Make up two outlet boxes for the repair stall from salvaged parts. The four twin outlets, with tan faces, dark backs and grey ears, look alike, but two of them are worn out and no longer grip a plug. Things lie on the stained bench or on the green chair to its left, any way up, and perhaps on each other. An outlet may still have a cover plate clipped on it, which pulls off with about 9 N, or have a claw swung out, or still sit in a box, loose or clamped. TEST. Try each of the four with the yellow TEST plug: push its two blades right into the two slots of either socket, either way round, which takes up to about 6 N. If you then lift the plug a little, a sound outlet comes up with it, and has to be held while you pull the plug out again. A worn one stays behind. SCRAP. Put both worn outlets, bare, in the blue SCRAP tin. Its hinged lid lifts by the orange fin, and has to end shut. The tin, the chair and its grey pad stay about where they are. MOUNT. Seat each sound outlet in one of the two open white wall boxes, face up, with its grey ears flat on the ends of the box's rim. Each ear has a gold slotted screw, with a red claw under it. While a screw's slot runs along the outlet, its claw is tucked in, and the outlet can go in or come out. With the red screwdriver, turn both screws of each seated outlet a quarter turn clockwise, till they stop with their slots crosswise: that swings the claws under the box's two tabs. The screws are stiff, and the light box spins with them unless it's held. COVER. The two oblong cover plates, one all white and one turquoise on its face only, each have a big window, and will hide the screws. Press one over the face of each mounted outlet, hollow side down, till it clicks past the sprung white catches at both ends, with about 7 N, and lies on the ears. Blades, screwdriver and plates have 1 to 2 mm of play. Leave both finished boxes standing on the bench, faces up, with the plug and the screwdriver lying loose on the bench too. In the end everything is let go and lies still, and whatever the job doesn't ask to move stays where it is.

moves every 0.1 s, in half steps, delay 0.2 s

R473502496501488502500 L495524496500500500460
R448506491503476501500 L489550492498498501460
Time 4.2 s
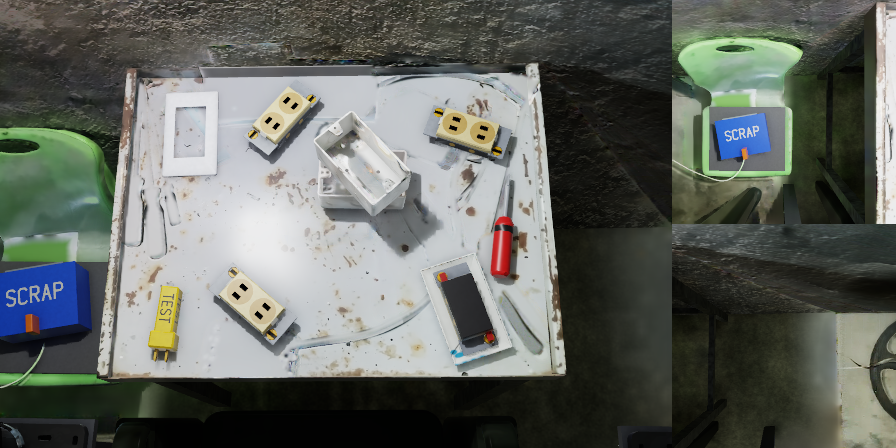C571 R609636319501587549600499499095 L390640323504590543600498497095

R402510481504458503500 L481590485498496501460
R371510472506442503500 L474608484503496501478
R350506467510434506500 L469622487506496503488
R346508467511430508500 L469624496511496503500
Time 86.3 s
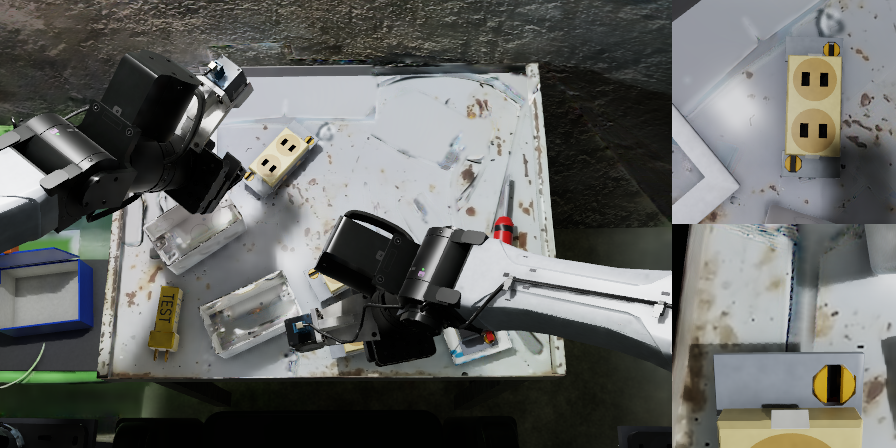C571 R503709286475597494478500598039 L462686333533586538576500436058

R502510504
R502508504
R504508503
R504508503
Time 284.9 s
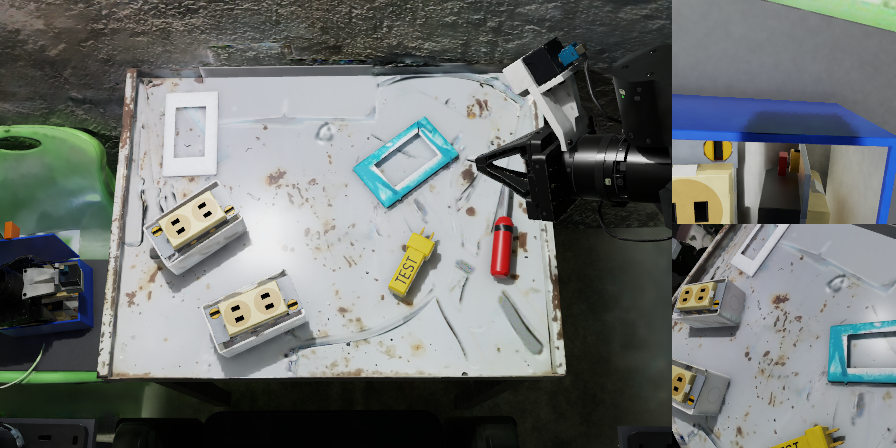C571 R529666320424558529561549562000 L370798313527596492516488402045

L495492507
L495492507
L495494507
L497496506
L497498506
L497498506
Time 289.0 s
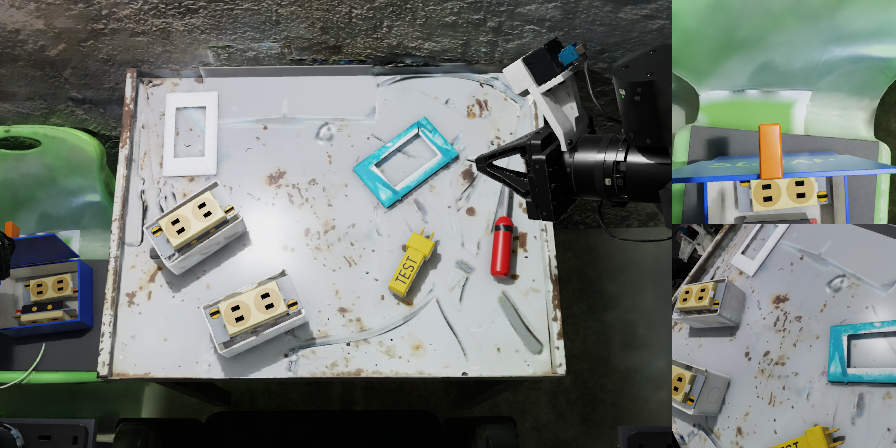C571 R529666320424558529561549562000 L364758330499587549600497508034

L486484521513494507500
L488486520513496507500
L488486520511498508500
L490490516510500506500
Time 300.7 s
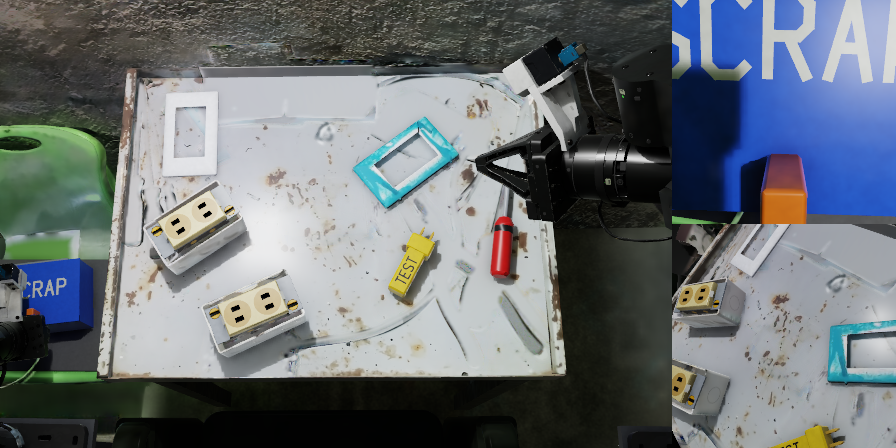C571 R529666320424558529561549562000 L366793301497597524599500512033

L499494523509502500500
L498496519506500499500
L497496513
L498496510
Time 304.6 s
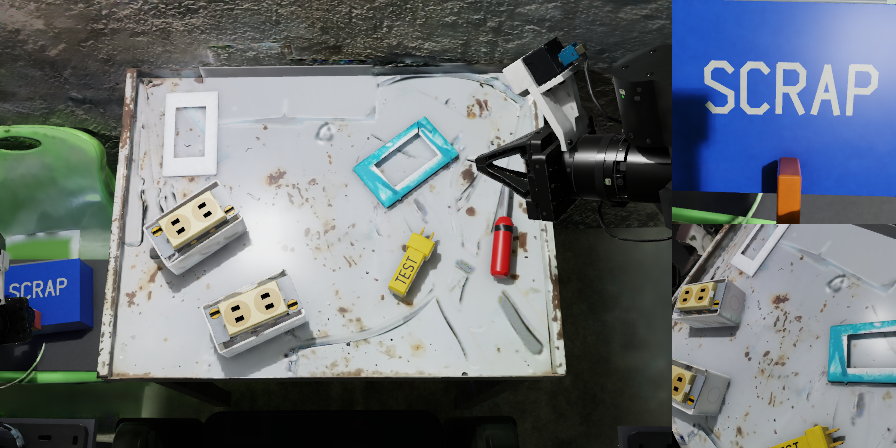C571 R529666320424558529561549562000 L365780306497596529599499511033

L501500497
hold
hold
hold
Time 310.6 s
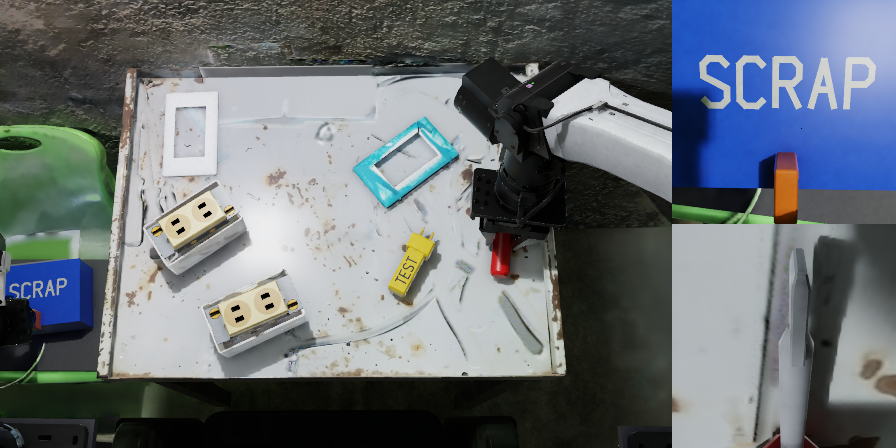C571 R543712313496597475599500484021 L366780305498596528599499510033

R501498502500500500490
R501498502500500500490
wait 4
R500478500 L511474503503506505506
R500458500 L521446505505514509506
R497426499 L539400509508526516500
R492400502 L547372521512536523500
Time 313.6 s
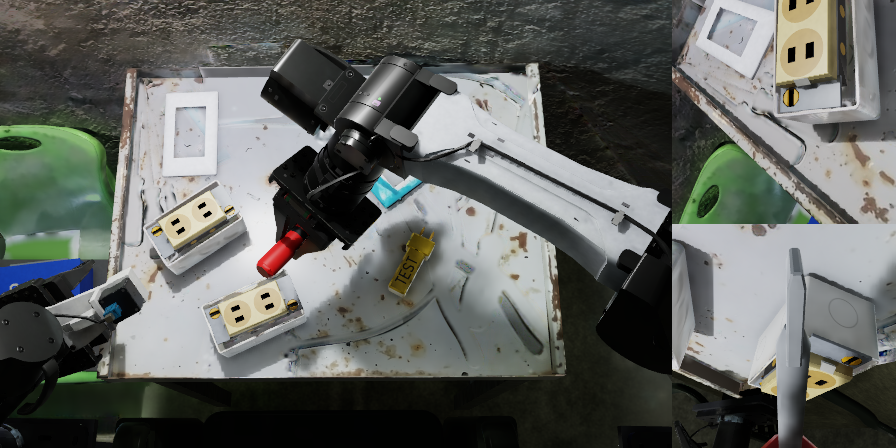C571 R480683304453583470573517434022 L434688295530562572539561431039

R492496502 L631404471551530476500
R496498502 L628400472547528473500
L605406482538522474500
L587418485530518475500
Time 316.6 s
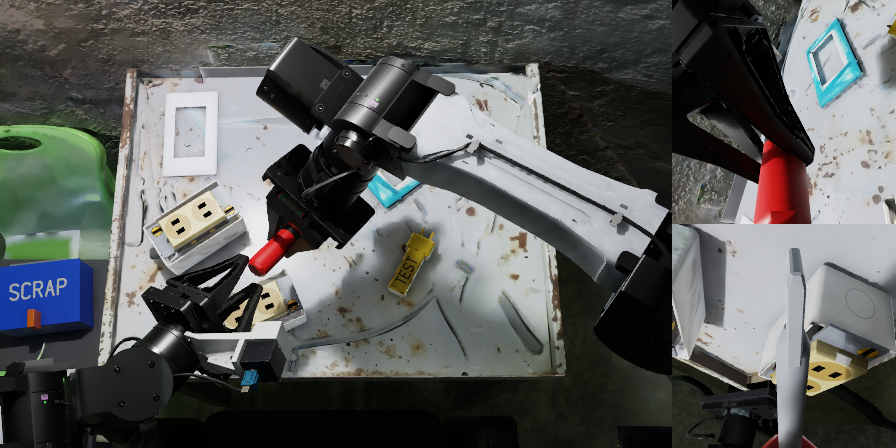C571 R479682304451582471573519434022 L473677298557533575526580445039

L515504515
L516506514
L515502515
L512498510
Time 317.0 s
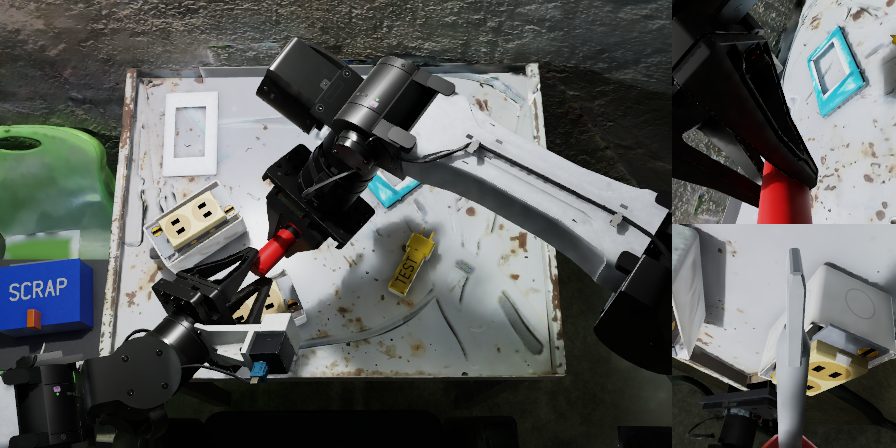C571 R479682304451582471573519434022 L475678300558533575526579445039

L507498505
L505498502
L504500503
hold
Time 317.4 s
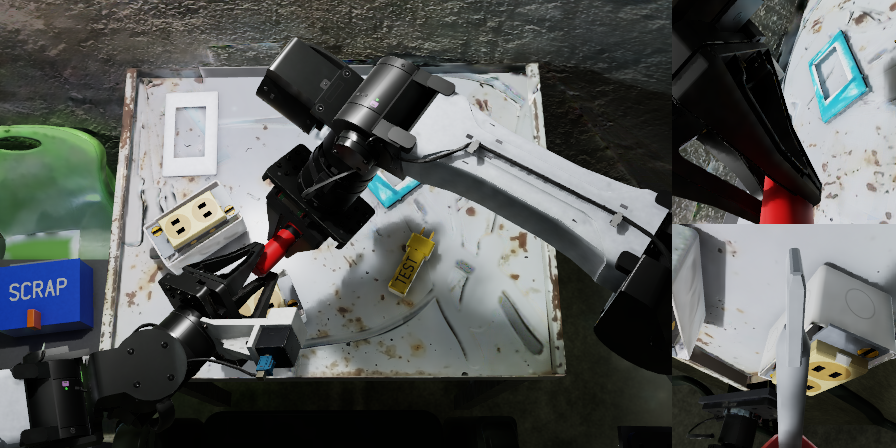C571 R479682304451582471573519434022 L476678301558532575527579445039

hold
hold
hold
hold
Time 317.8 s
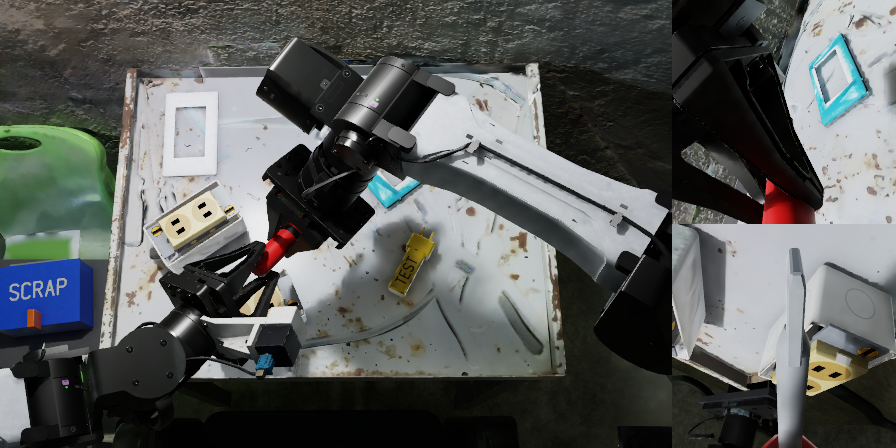C571 R479682304451582471573519434022 L477678301559532574527579445039

hold
hold
L498502501500500500471
L498502501501500502471
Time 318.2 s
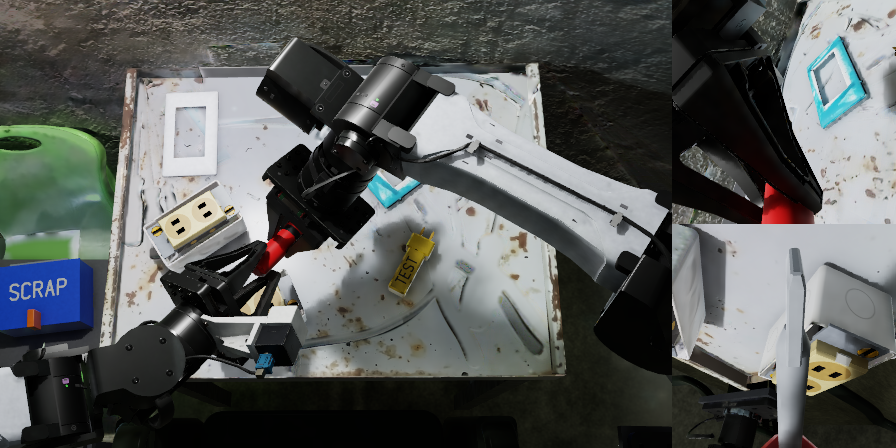C571 R479682304451582471573519434022 L477678301560532574527578444039

L498502501501500502485
L498502501500500500489
L497502499500500500489
L497502499500500500489
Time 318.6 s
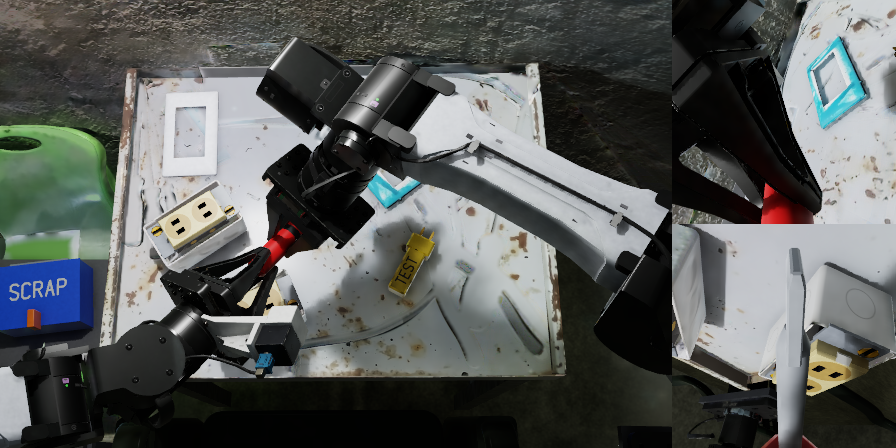C571 R479682304451582471572519434022 L477678301560532574527579444022

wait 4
R500500500500500500518
R500502500500500500518
R500502500500500500513
hold
hold
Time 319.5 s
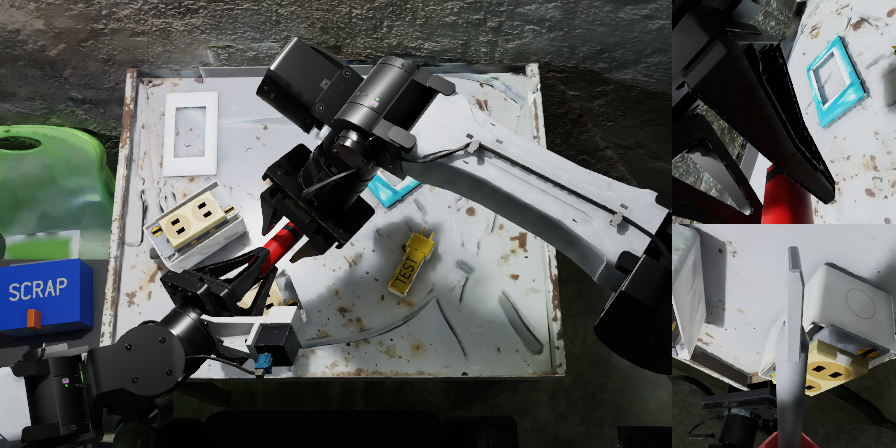C571 R479682304451582471572519434039 L477678301560532574527579444022

hold
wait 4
R502502499500500500472
R502502499500500500472
R502502499500500500485
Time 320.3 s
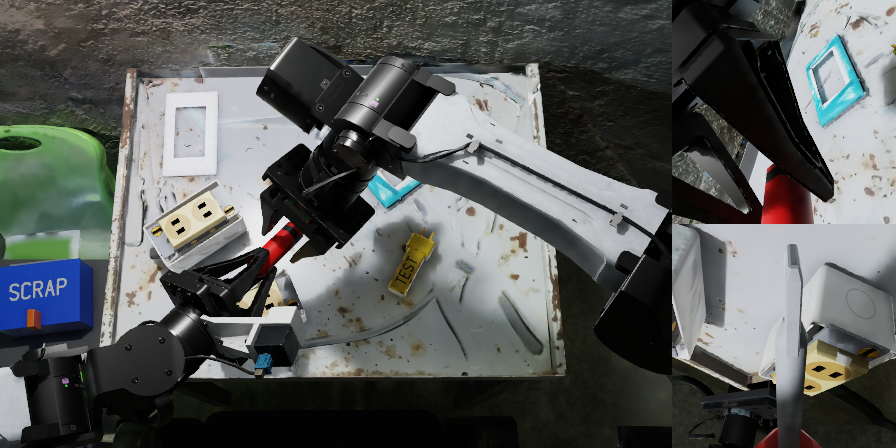C571 R479682304451582471572519434026 L477678301560532574527579444022

R502500499500500500490
R502500499500500500490
R502500499500500500490 L501496502
L501496502
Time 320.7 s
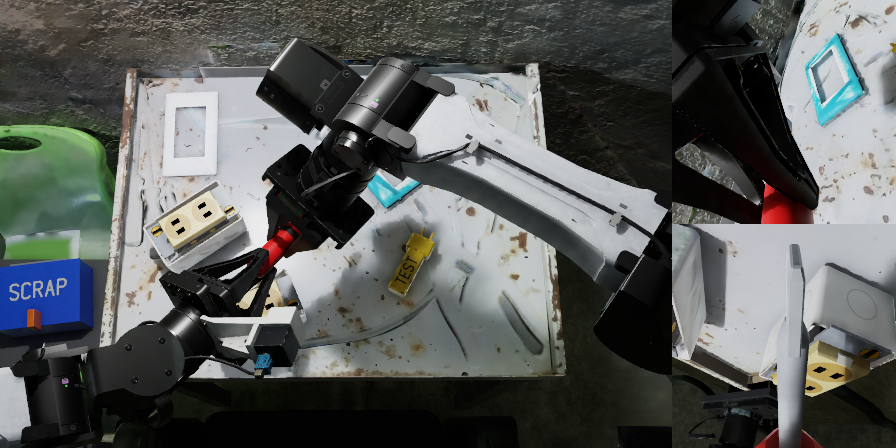C571 R479682304451582470572520434022 L477678301560532573526579444022

L503494501
R503496501 L503494501
R503496501 L503494501
L503494501
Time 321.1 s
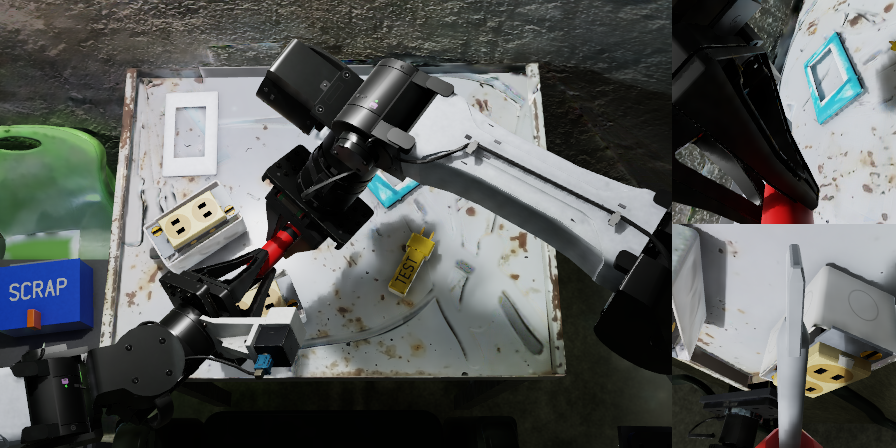C571 R478682304451582470572520434022 L476679301560533573526579444022

R503496501 L503494501
L503494501
L503494501
L503494501
L503494501
L503494501
L503494501
L503494501
L503494501500500500515
L503494501500500500515
L501496502500500500511
R496494500 L497506499
R496494500 L497506499
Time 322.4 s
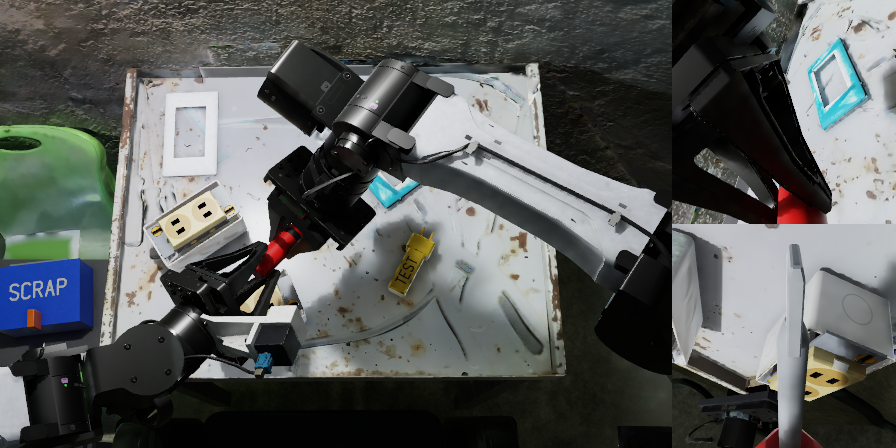C571 R479683304452582471572519434022 L477677301560531573527578444035

R496494500 L497506499
R496494502 L497506499
R496494500 L497506499
R496494502 L497506499
R496494500 L497506499
R496494502 L497506499
R496494500 L497506499
R498494501 L498506501
R498496501 L498506501
R497496499 L498506501
R497496499 L498506501
R498496501 L498504501
R498496501
R497496499
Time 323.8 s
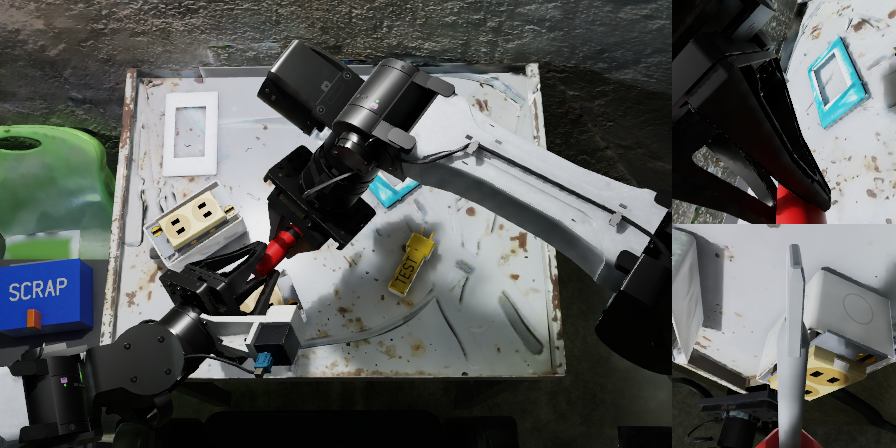C571 R479683304451582471573519434022 L477677301560532574527579444035

hold
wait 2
L500502500507504510500
L500502500514508518500
L500502500521512527500
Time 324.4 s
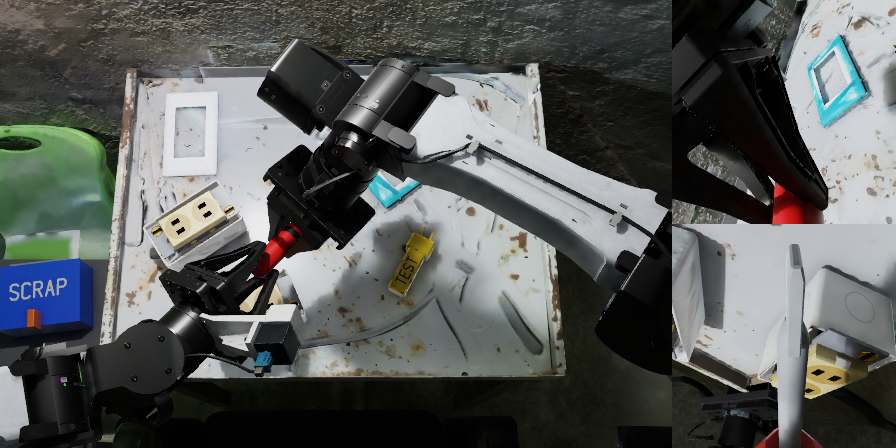C571 R479682304451582471572519434022 L477678301560532574526579444035

L502502499526514534500
L502504499528516537500
L502504499531516538500
L502504499532518540500
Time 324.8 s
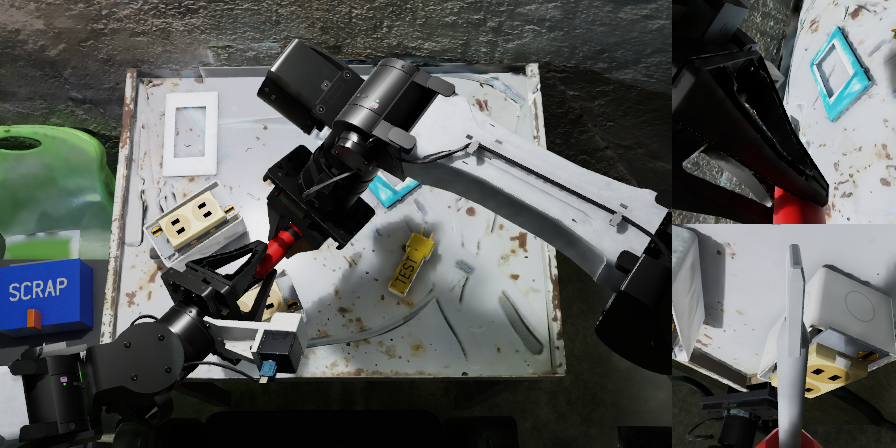C571 R479682304451582470572519434022 L477678301559532574512587452035

L502506499532518540500
L502506499532518540500
L502508499532518540500
L502508499532518540500
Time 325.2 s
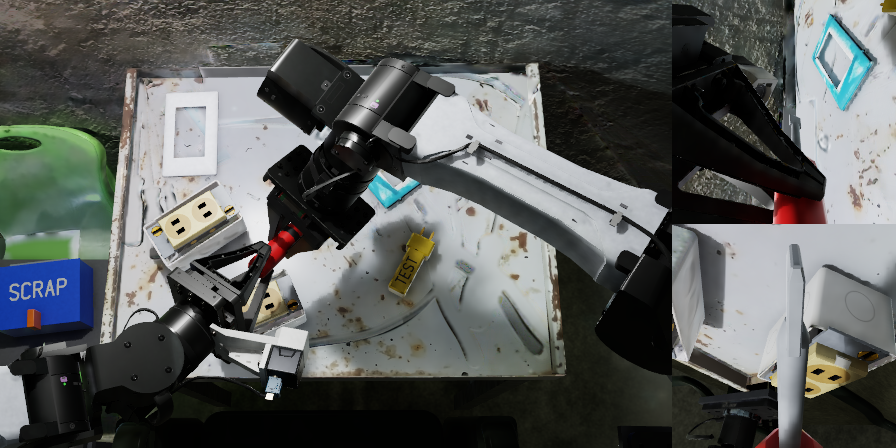C571 R479682304451582470572519434022 L477678301559532574492594466035

L502508499532516540500
L502508499527516535500
L502508499525514532500
L502506499517510520500
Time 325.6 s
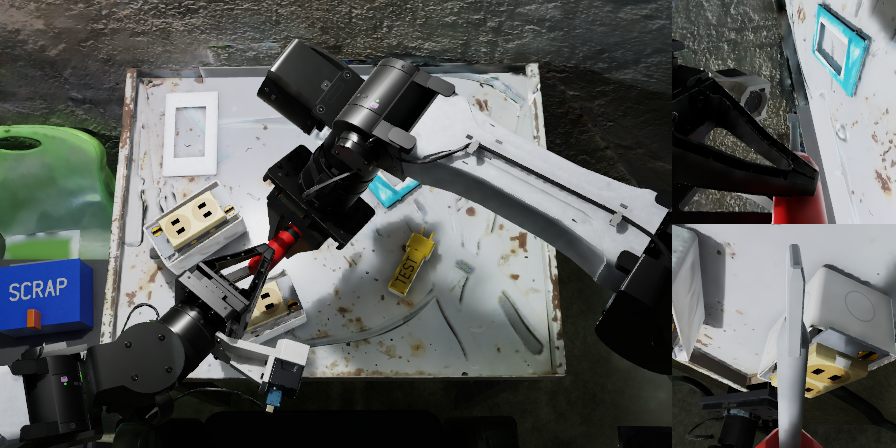C571 R479682304451582470572519434022 L477678301559532574473594481035

L502506499511506512500
L502506499505504506500
L502506499
L502506499
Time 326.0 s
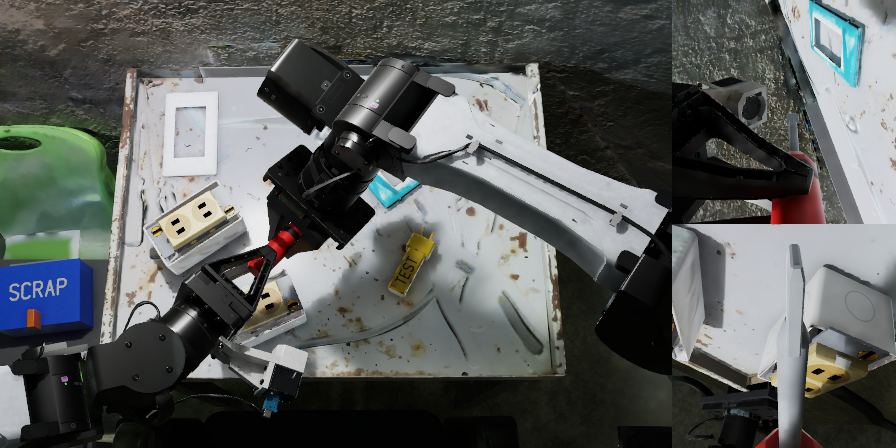C571 R479682304451582470572519434022 L477678301559532574465593488035

L502506499
L502506499
L500506500
L499504498
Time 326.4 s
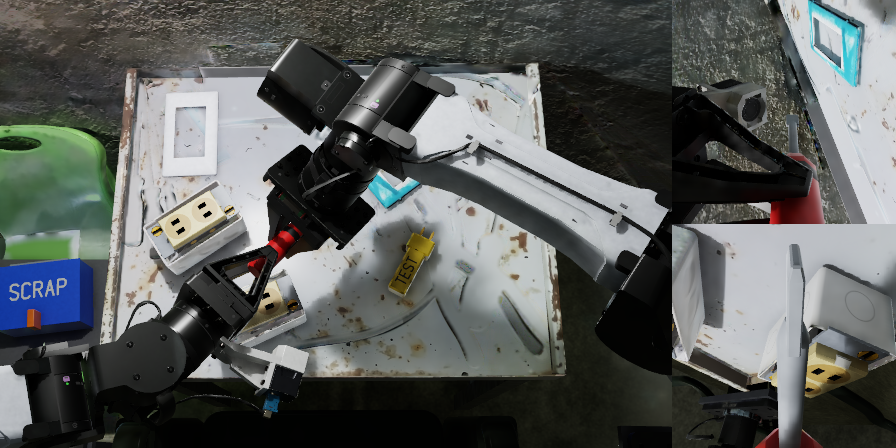C571 R479682304451582470572519434022 L477678301559532574464593489035

L499504498
L497506499
L499504498
L499504498
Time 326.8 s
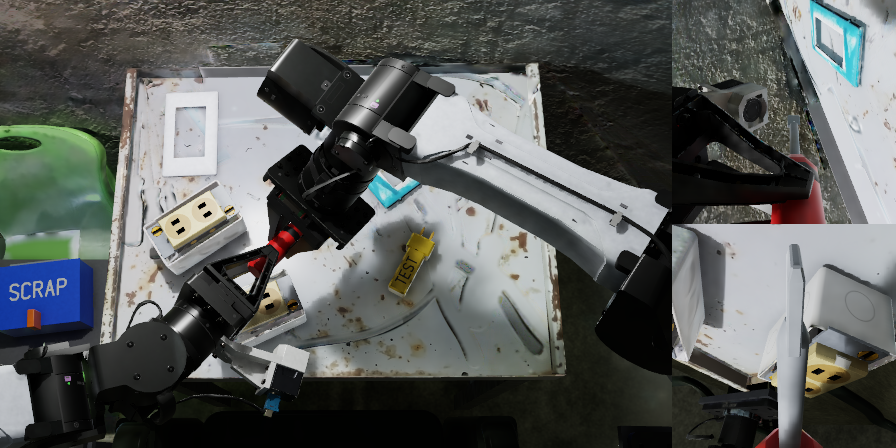C571 R479682304451582470572519434022 L477678302559532574464593489035

hold
hold
L500502500500500500474
L499502498500500500474
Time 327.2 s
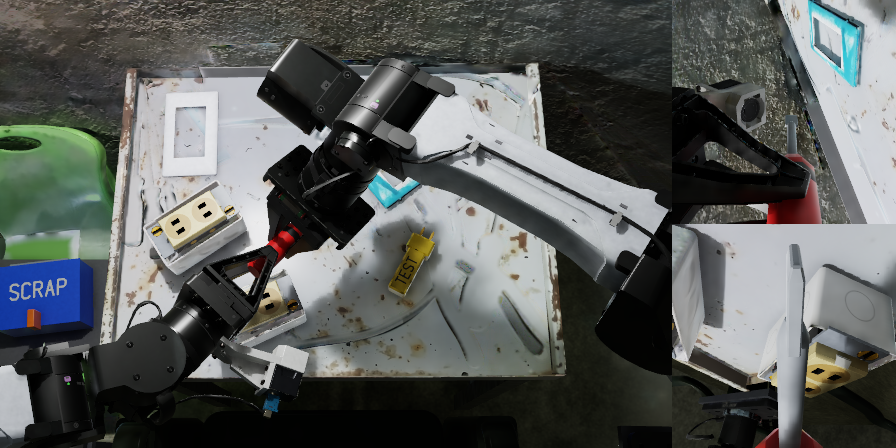C571 R479682304451582470572519434022 L477679301559532574464593489035

L500500500500500500487
L500498500500500500489
L502498499500500500489
L500498500500500500489
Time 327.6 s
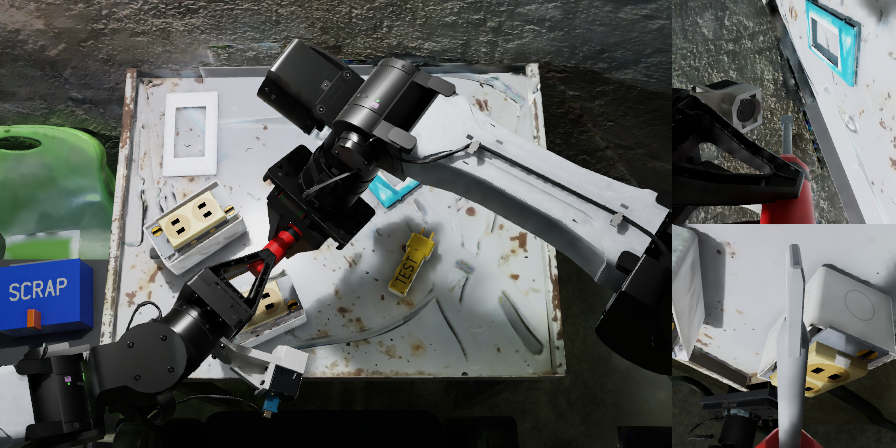C571 R479682304451582471572519434022 L477679301559532574463592489022

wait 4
R500502500500500500518
R500502500500500500518
R501502502500500500513
R501502502
L502496499
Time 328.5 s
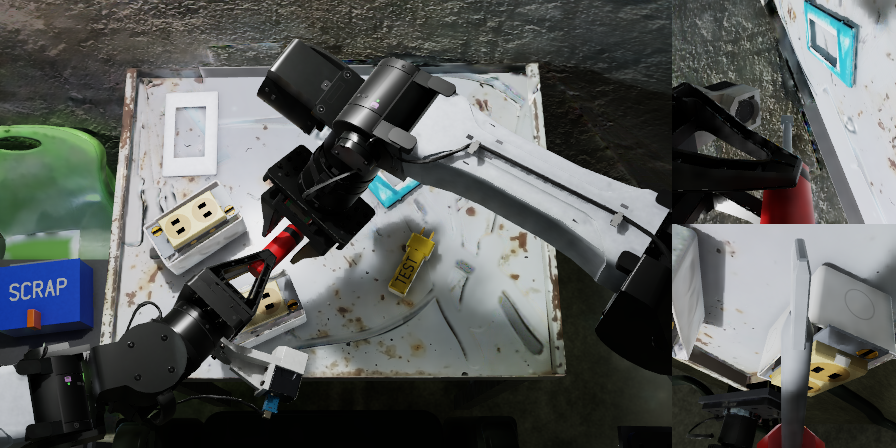C571 R479682304451582470572519434039 L477679301559533574463592489022

L502496499
L502496499
L502496499
L502496499
L501496502
L501496502
L501496502
L502496499
L501496502
L501496502
L501496502
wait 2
L502496499
R517476511 L502496499
R532452522
R542440530513504500500 L501496502
R550440535524510499500 L501496502
R549470533549520495500 L501496502
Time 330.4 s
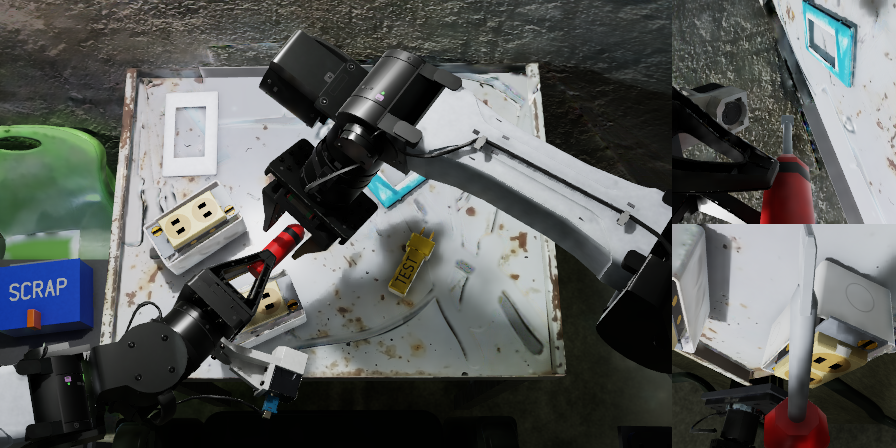C571 R480676307449582473571522433039 L477680301559533574463592489022

R539496536572530492500
R524516546584536493462 L485494501492488493490
R503514559590538496462 L470490502485476488490
R493508569578534503484 L444480504473454478490
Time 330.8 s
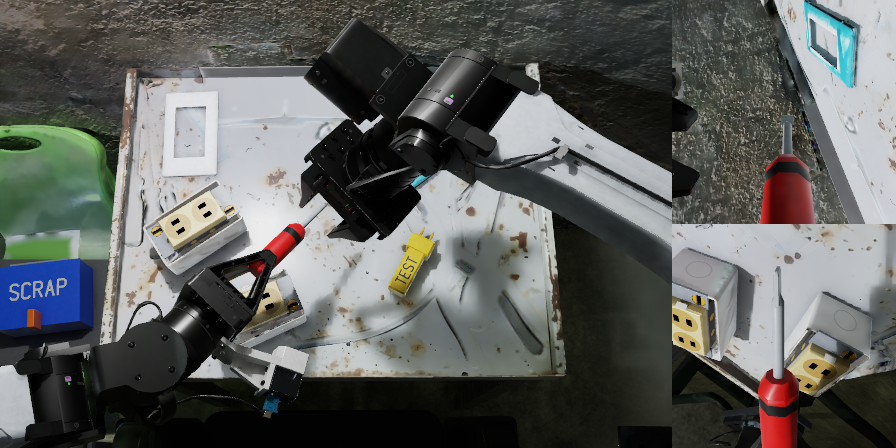C571 R491673307452588499566536434017 L476679301559532574464592488022

R496502572564532503500 L423480504463438472490
R495494561545524504500 L408484505455426469490
R494490546529518503500 L395496509451422471490
R495490530518510504500 L387506509449418475490
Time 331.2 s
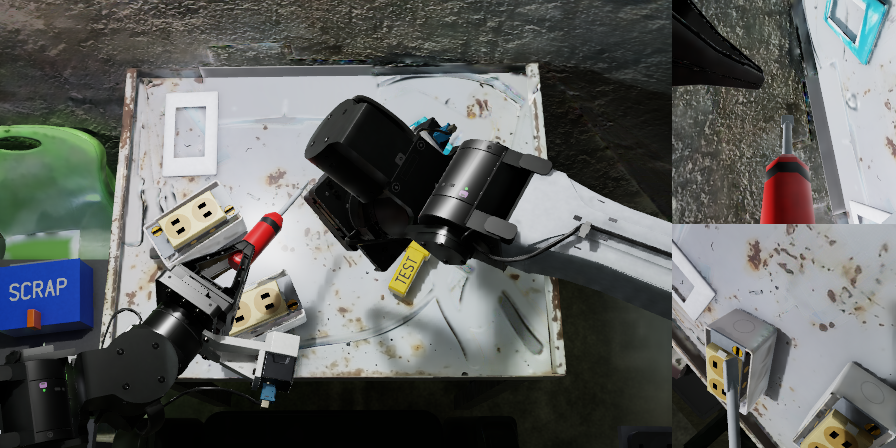C571 R491675313454583531559554441000 L470670302547534582487594469022

R498496517512506501500 L379514506447418476490
R499500512509504500500 L375510502445416477490
R500504509506504499500 L368508501444414475490
R500506504 L364504498443412473490
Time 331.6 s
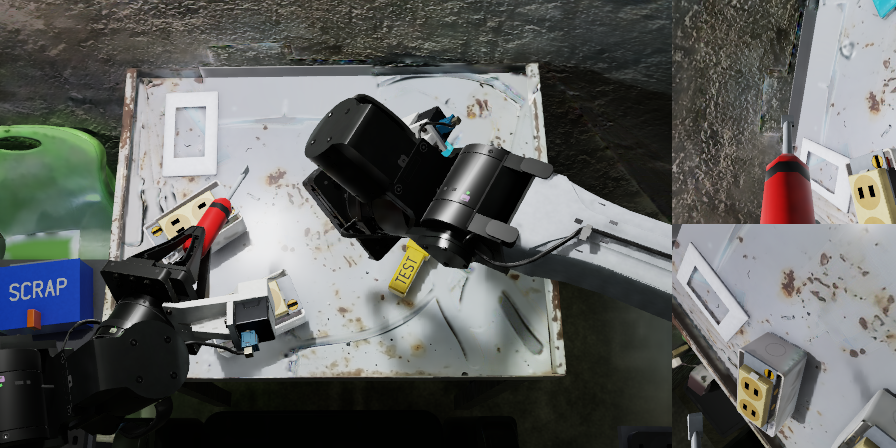C571 R490673316454581537556559442000 L459664303525548584522582447022

R501504502 L366506493442414474490
L370508484439416473490
L375508479436416472490
L381508474434418473490
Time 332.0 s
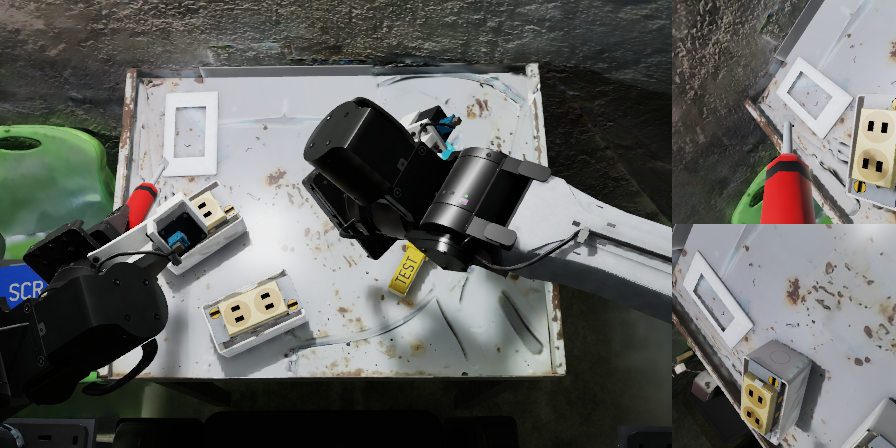C571 R490674317455580539556560443000 L442657307504565576562558448022

L388508470432422472490
L405512468433424470490
L420516467432426468490
L459532474433426467490
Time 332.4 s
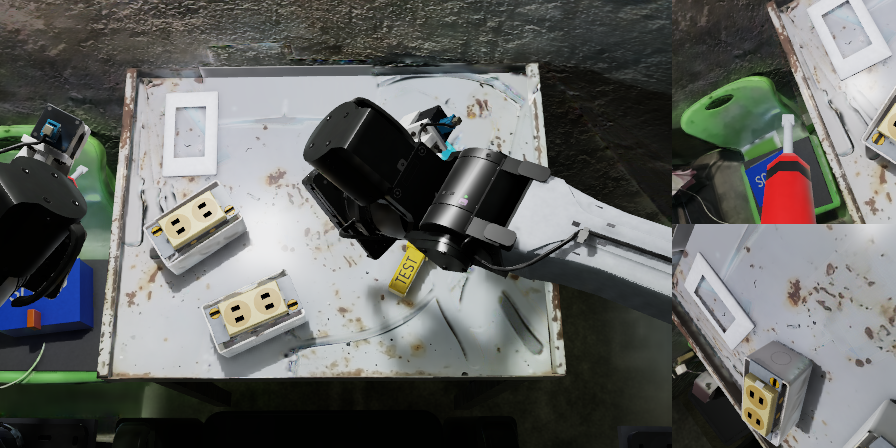C571 R490674317455580540556560443000 L425652308492582556591529471022

L493544481433424467490
L541564492438420467490
L569574503441414468490
L581574505448416473490
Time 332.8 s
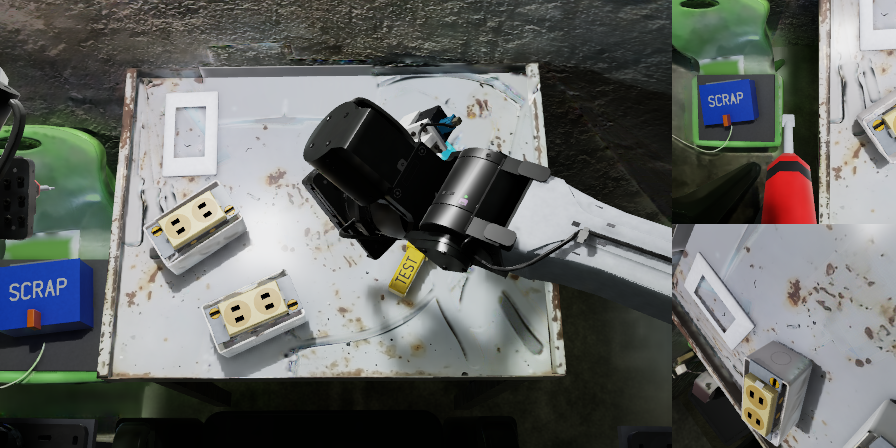C571 R490674317455580540556560443000 L422654311492595531600506505022

L582570507453418475490
L566556497461434482490
L552546491469448487490
L531538482477468494490
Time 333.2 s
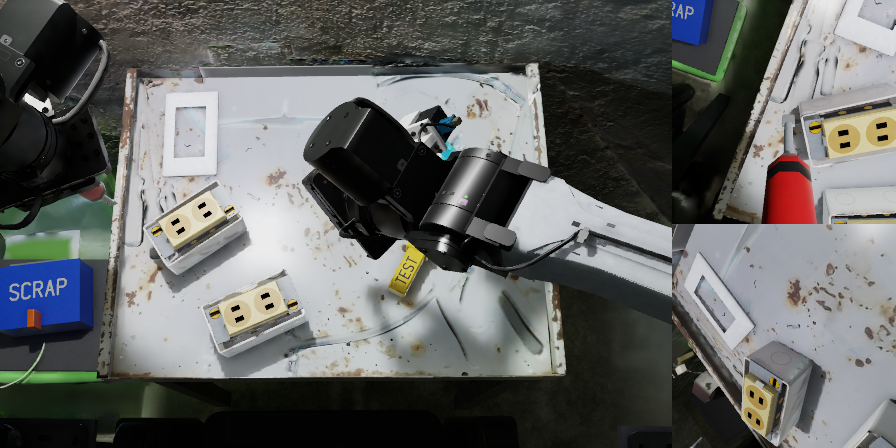C571 R490674317455580540556560443000 L435664317500599510590496543022

L517534476479480499490
L504528473481490503490
L497528472480496506490
L492528471481498507490
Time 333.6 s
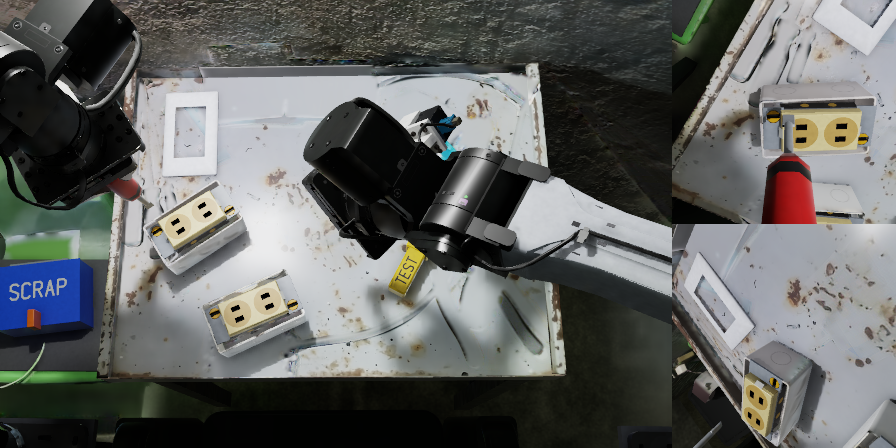C571 R490674317455580540556560443000 L440666318505600508583492554022

L490528472482500509490
L489530470480500510490
L489530470480502510490
L489526474482502509490
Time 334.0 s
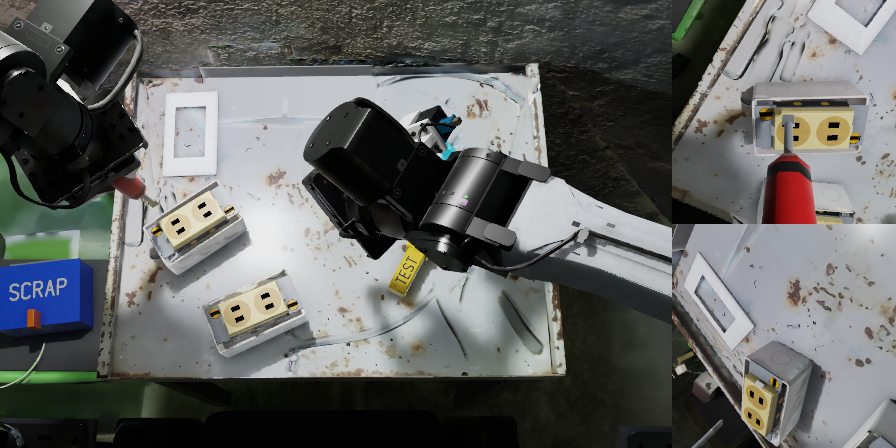C571 R490674317455580540556560443000 L440666318505600508583491555022

L490518480486500507490
L493508486491500505490
L494502489
L497502495
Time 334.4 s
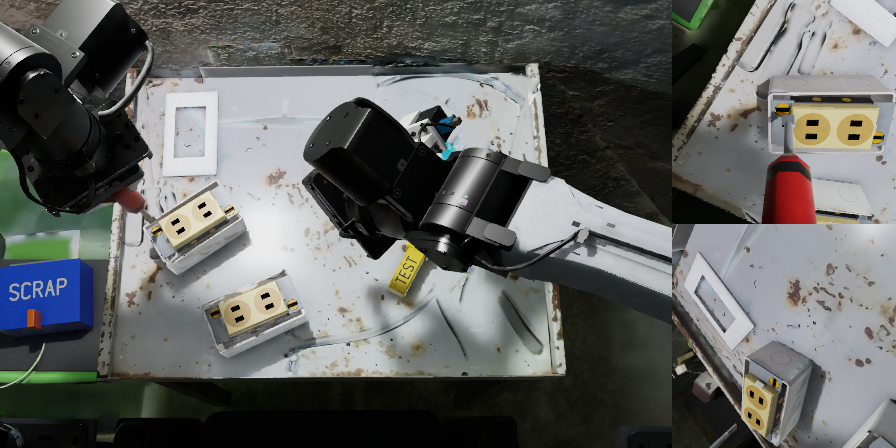C571 R490674317455580540556560443000 L440669316502600501583497556022

hold
hold
hold
hold
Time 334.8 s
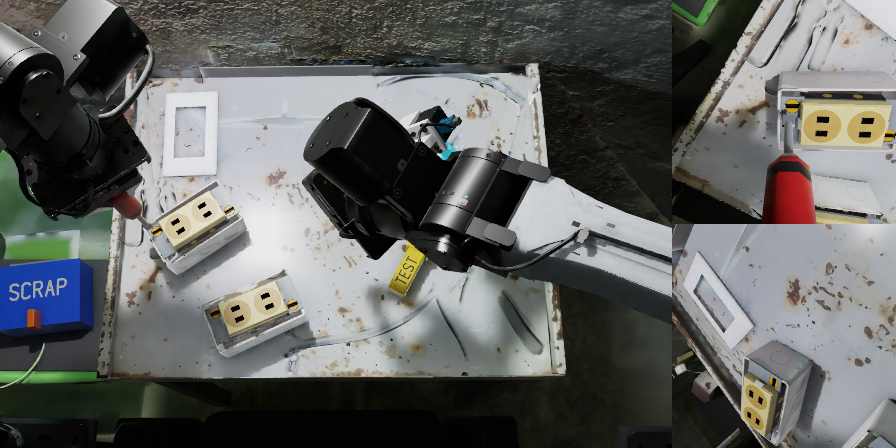C571 R490674317455580539556560442000 L439669315502600500583499556022

R473508496511506499500
R445516490524510499500
R395528484545520499500
R359542488560528498500
R344542499570536500500
R350528510574540504500
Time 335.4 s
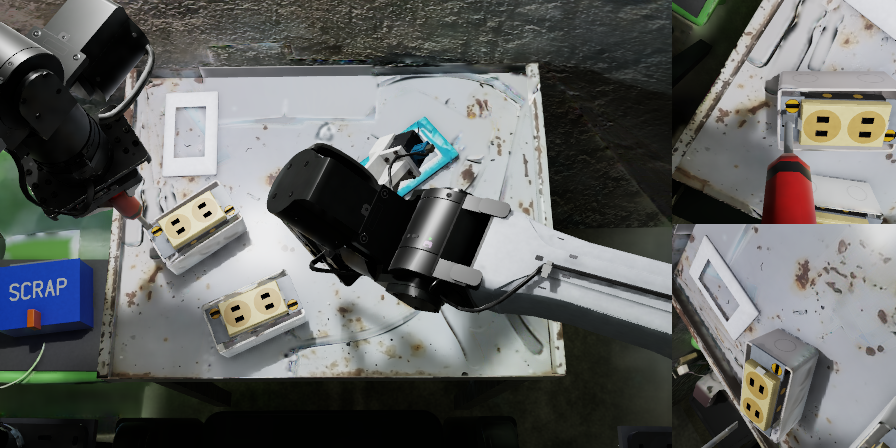C571 R478679310458575551557566450000 L439669315502600500583499556022

R389514533567540508500
R422506545556536507500
R463510564539528505500
R486516577526522502500
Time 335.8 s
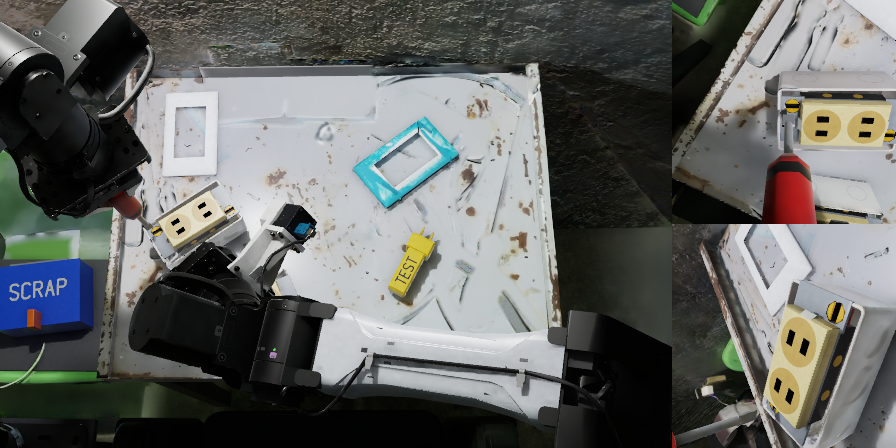C571 R454687306464556574552578466000 L439669315502600500583499556022

R495524573516516501500
R495530568511512499500
R494526546511508499500
R496520527508504498500
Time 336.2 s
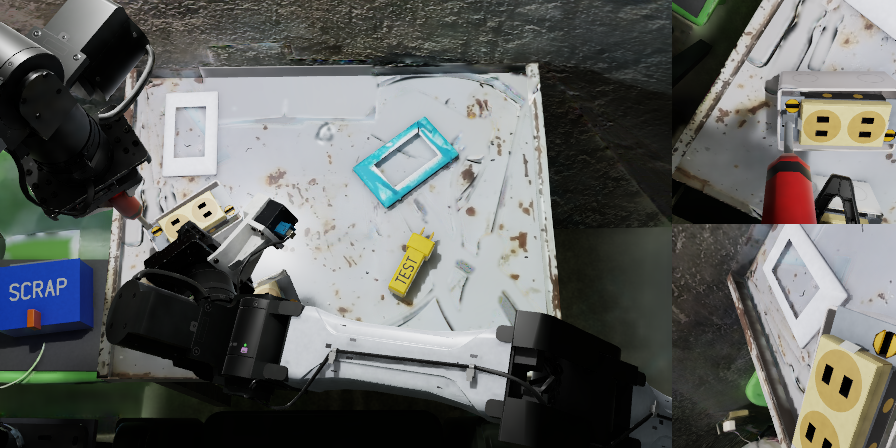C571 R452690315468550581547582468000 L439669315502600500583499556022

R497512515508504498500
R497512513507504496500
R499512512507504496500
R499512512507504496500
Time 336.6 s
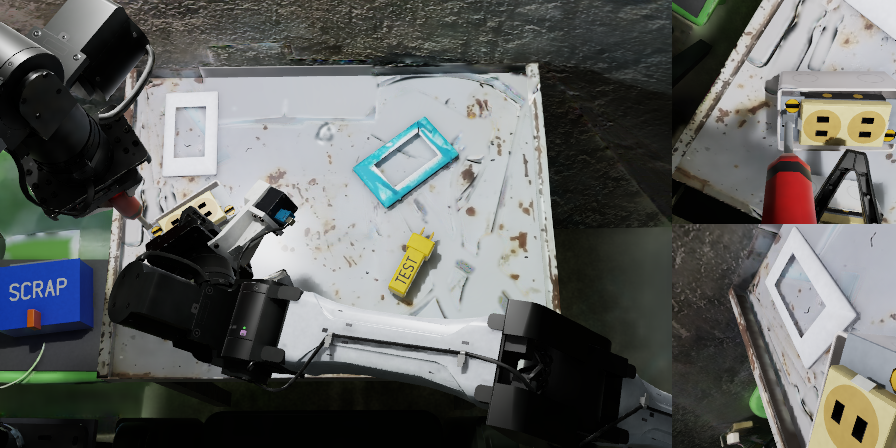C571 R451690318469549581547583468000 L439669315502600500583499556022

R501514511504502495500
R501508506
R500500504
R498494501
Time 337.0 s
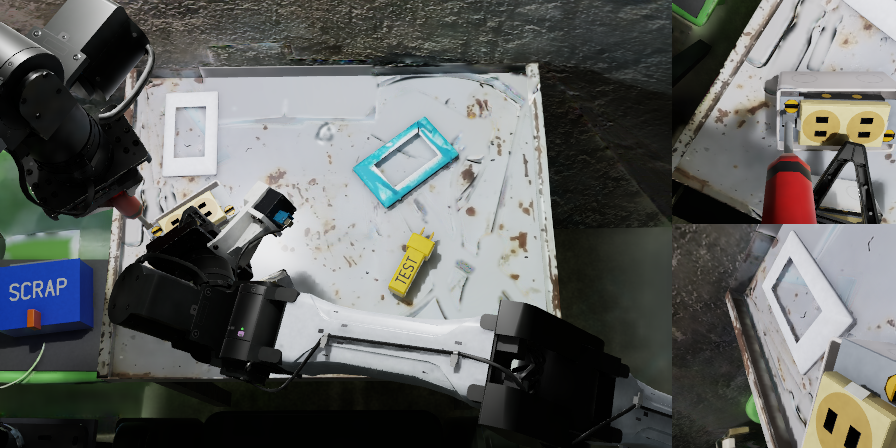C571 R451693318471548583549582470000 L439669315502600500583498556022

R498494501
hold
hold
hold
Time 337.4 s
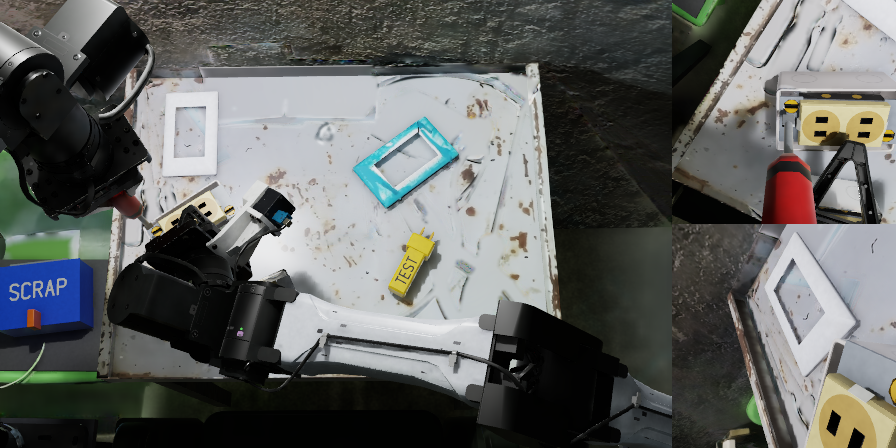C571 R451692319470547583548583470000 L439669315502600500583498556022

R500512500
R500524500
R500532500
R502544499
R506552499
R508554498
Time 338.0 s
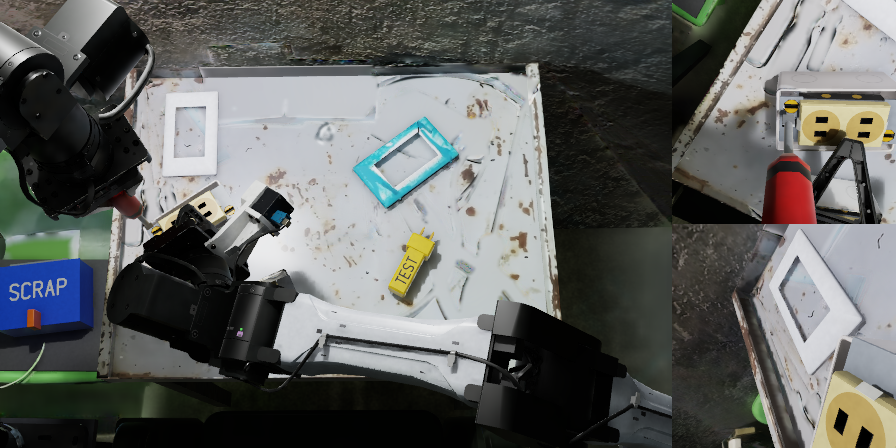C571 R450692319469546583546584471000 L439669315502600500583498556022

R508544498
R506532499
R506524499
R508522498
